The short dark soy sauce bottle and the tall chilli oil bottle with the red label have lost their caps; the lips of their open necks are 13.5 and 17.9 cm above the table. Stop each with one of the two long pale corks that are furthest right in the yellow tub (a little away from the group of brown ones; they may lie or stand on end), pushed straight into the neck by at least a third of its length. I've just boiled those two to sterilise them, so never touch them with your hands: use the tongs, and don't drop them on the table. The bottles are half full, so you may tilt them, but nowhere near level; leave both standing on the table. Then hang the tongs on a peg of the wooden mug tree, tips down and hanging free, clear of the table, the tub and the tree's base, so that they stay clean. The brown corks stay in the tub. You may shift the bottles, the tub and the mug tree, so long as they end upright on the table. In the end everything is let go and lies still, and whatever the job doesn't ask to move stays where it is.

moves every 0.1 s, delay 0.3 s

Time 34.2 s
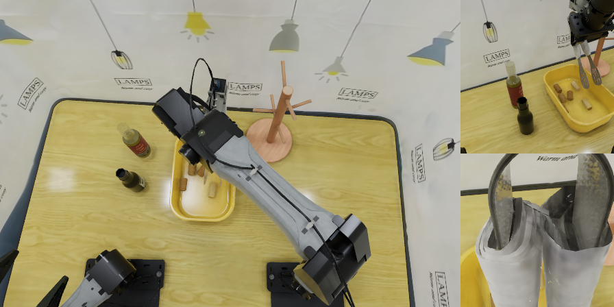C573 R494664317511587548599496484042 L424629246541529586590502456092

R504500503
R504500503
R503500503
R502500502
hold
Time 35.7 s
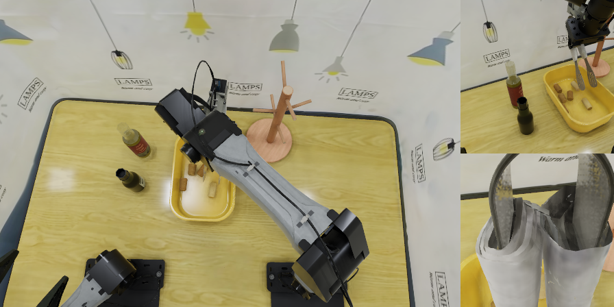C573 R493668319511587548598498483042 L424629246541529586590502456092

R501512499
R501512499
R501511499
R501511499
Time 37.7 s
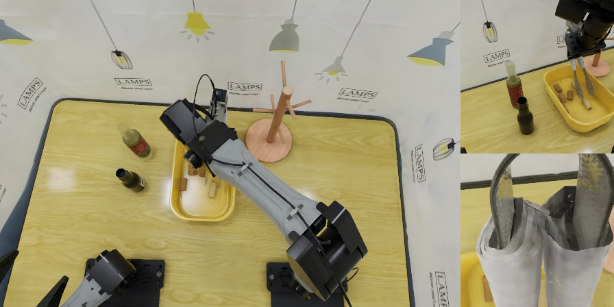C573 R493678319511587548598497483042 L424629246541529586590502456092

R500506500
R500508500
R500508500
R500506500
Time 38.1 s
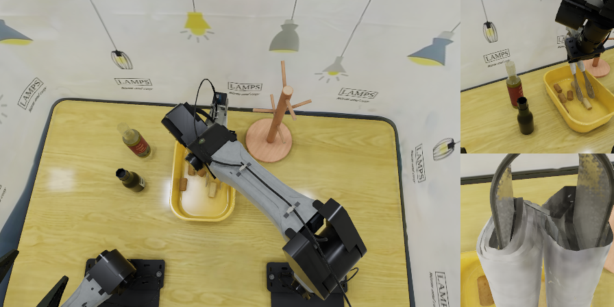C573 R494681319511587547598497483042 L424629246541529586590502456092

R500503500
hold
hold
hold
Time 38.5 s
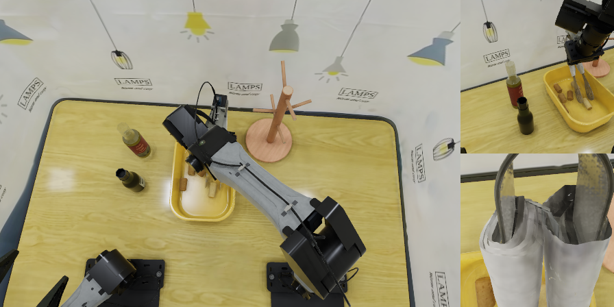C573 R493683319511587548598497483042 L424629246541529586590502456092

R500502499
R500504498
R500503499499500499482
R500502499499500499482
R500500499500500500490
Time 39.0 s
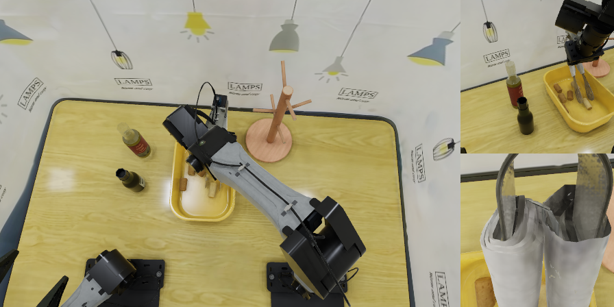C573 R494684319511587548598497483042 L424629246541529586590502456092

R500499499500500500492
R500499499500500500492
R500499499500500500492
R496488503501500501490
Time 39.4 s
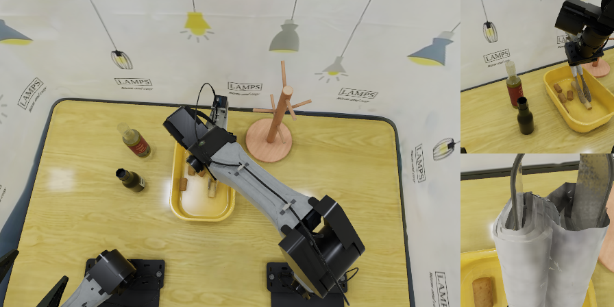C573 R494684319512587547598496483032 L424629246541529586590502456092

R492476506503500503490
R491452507504500504490
R489431509505500505490
R479427506510494505490
R468432503515489506490
R464446494517484503490
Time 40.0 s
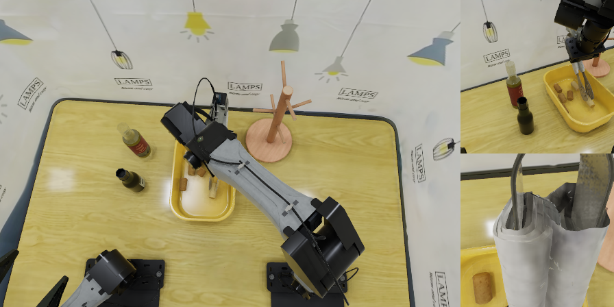C573 R494676319514588545598494483032 L424629246541529586590502456092

R462450489519481501490
R464450488522480501490
R468449487523480501490
R475452484522480501490
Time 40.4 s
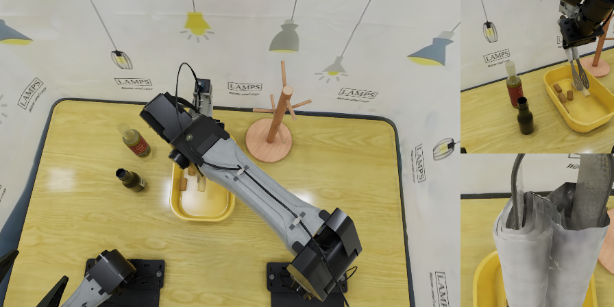C573 R484664319505584554600498493032 L424629246541529586590502456092

R479459481521481500490
R482463479520481501490
R483464477519480501490
R487465477519480502490
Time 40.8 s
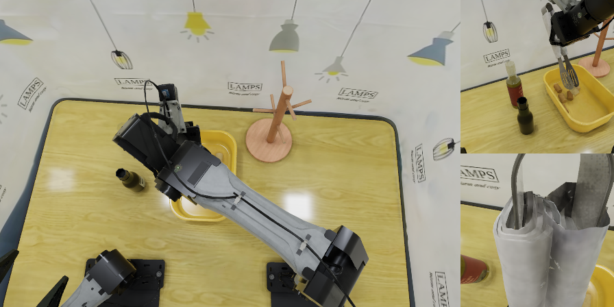C573 R469652314486569571598502518032 L424629246541529586590502456092

R489465477519480504490
R491468475518480505490
R491470474517479505490
R491473473516478506490
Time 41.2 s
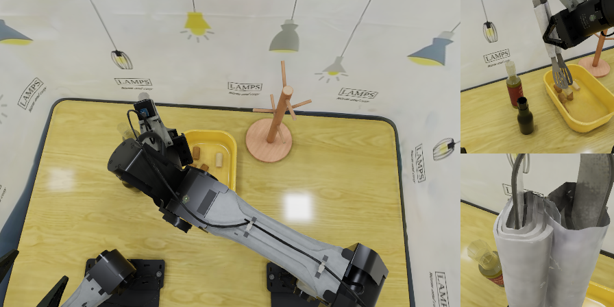C573 R462646309469555578593501536032 L424629246541529586590502456092

R492474472515476507490
R494476472514476508490
R494476473514475509490
R496478475513475510490
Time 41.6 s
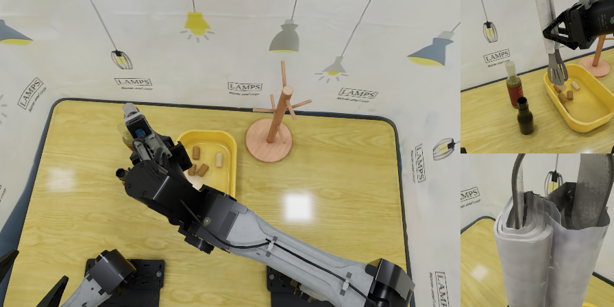C573 R459639302449536578584500555032 L424629246541529586590502456092

R497479475513475510490
R501480479512475512490
R501480479512474513490
R503482481511474513490
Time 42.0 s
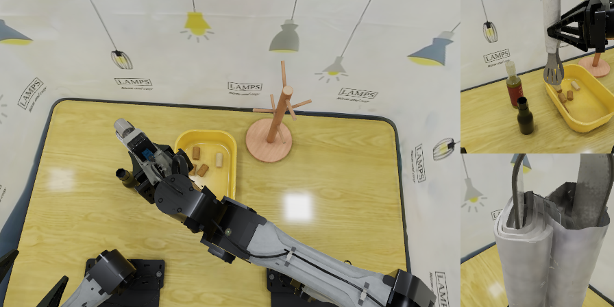C573 R458635296430519569570500572032 L424629246541529586590502456092

R503484480510473514490
R504485482509473514490
R504487483507472514490
R503493485505472514490
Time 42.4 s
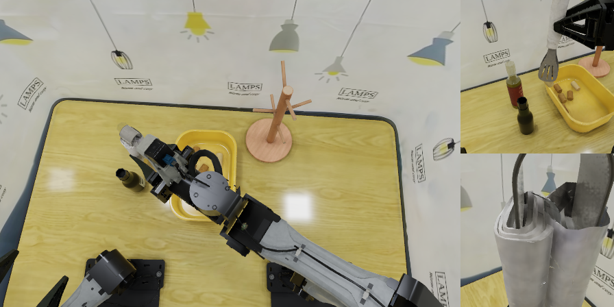C573 R459632295416500554554501584032 L424629246541529586590502456092

R502501487503471513490
R494507488501474509490
R487510490499477506490
R488507489498483503490
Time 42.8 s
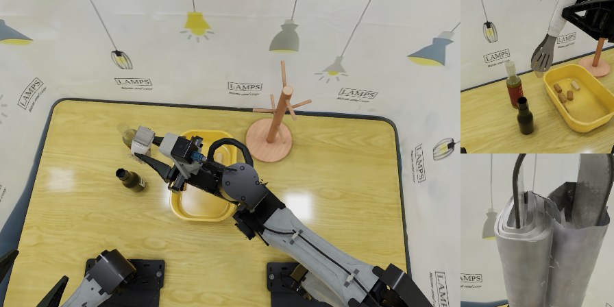C573 R462626295409476533535497594032 L424629246541529586590502456092

R490500492498489502490
R492491495500493502490
R491487496502496503490
R490486497503497503490
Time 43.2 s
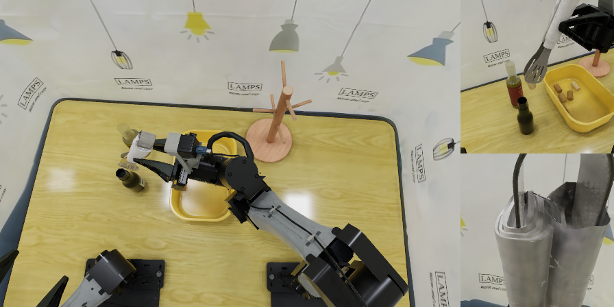C573 R459632294405473519519500598032 L424629246541529586590502456092

R491485497503497504490
R489484496503498504490
R490484496503498504490
R493483496503498504490
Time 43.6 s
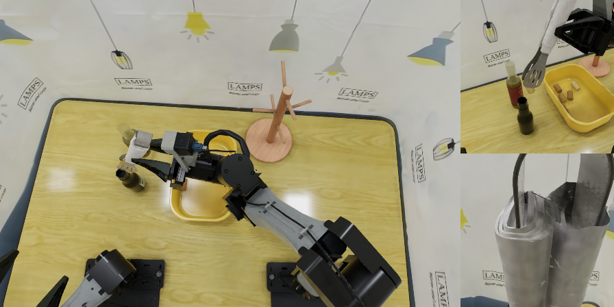C573 R457634295405474517517502598032 L424629246541529586590502456092

R496483498503499504490
R497482498503499504490
R497481498503499504490
R497482497503499504490
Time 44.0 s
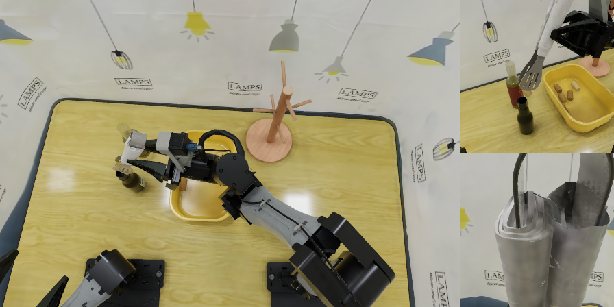C573 R455635294405475516516502599032 L424629246541529586590502456092

R498486497502500503490
R500492498
R501494500
R501494500
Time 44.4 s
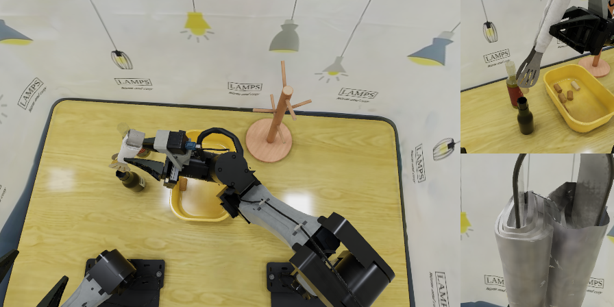C573 R454632294405473515515500599032 L424629246541529586590502456092

R501495500
R501496499
R501497499
R501497499
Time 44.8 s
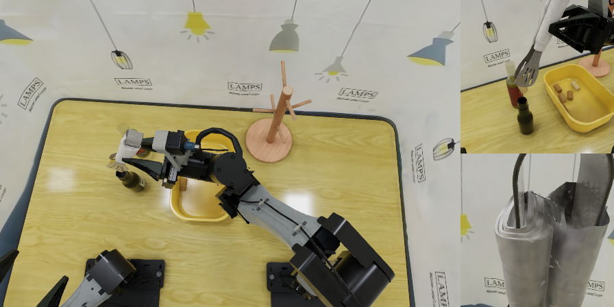C573 R454631294405472515515500599032 L424629246541529586590502456092

R501497499
R501498499
hold
hold
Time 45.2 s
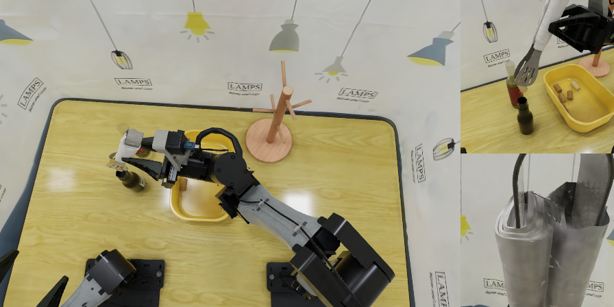C573 R454631294405471515516500599032 L424629246541529586590502456092

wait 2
R496502497
R492503495
R493503496
R495507499
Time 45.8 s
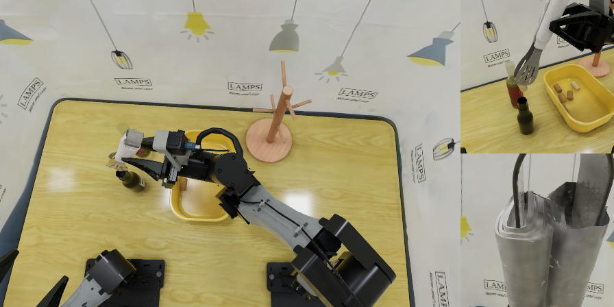C573 R454630294405471515516500599032 L424629246541529586590502456092

R496511502
R496514502
R495519503
R495524504499501497490
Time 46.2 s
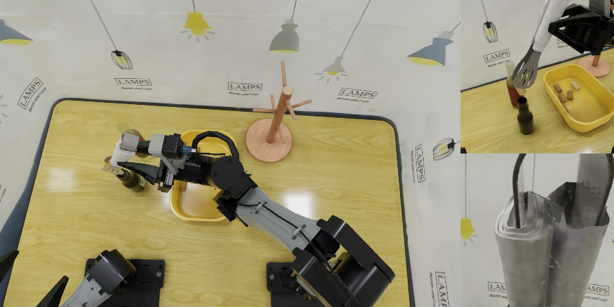C573 R453630292406470514515500599032 L424629246541529586590502456092

R496526503499500497490
R497525503499500496490
R497525503498500495490
R498523502498500495490
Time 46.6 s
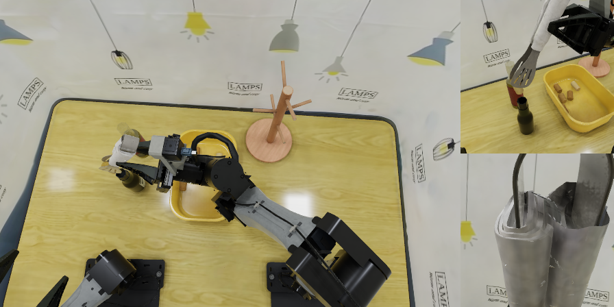C573 R452630292407467513515498599032 L424629246541529586590502456092

R498523502498500495490
R498523502498500495490
R498523502498500495490
R498519501498500496490
R499511500
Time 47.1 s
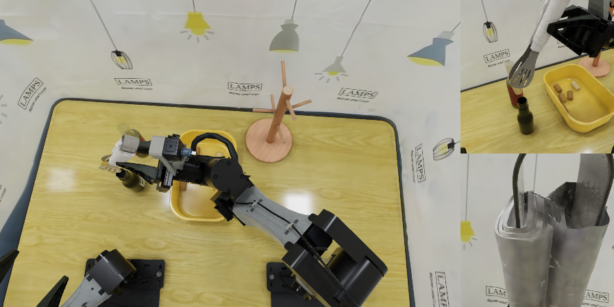C573 R452631292406468514515498599032 L424629246541529586590502456092

R500504500
R500502500
hold
hold
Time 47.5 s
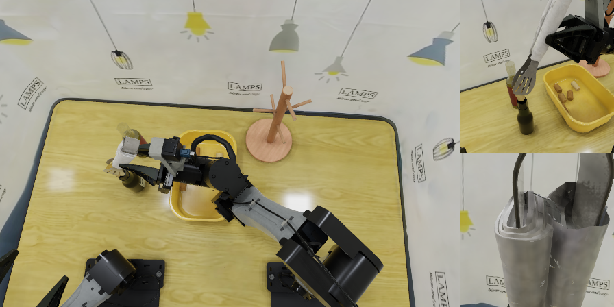C573 R451635292405471515515500599032 L424629246541529586590502456092

hold
hold
hold
R500503500
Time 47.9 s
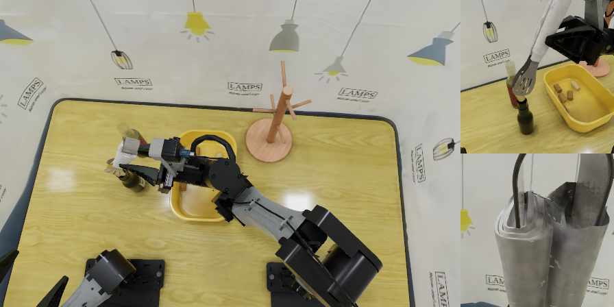C573 R451636292405471514515500599032 L424629246541529586590502456092

R500505500
R500507500
R500508500
R500507500
R500507500
R500506501
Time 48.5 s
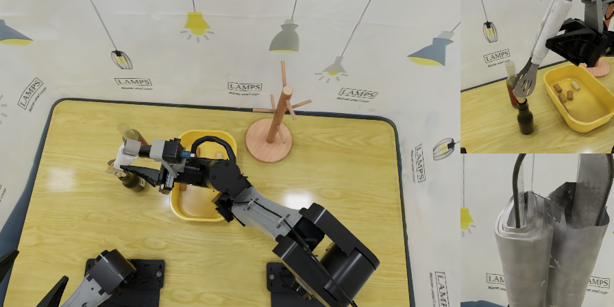C573 R451638292405471514515500599032 L424629246541529586590502456092

R500504501
hold
hold
hold
